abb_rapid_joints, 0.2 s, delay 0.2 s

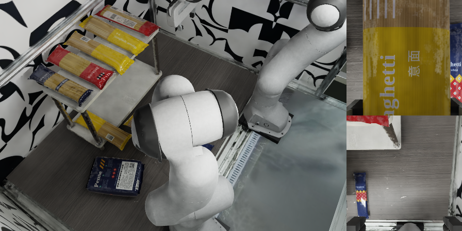R joints 8 -25 -1 -132 0 99 49, 386 -260 420, -14 0 -99, 5 -100 -1, 77. L joints -41 -2 0 -168 4 165 -4, 249 85 111, 1 2 -100, 5 -100 -2, 68. Camera -109 516 1177, 32 -43 -84, -82 -57 -2
T_ROB_R: MoveAbsJ [7.7,-25.5,-1.1,-132.5,0.4,99.1,48.9], vmax, fine, tool0;
T_ROB_R: g_MoveTo 76.8;
T_ROB_L: MoveAbsJ [-41.3,-2.1,0.3,-167.6,4.3,165.2,-3.5], vmax, fine, tool0;
T_ROB_L: g_MoveTo 68.4;

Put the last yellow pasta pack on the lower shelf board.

T_ROB_R: g_MoveTo 77.1;
T_ROB_L: MoveAbsJ [-41.1,-3.4,-0.5,-167.5,3.5,164.8,-3.4], vmax, fine, tool0;
T_ROB_L: g_MoveTo 27.4;
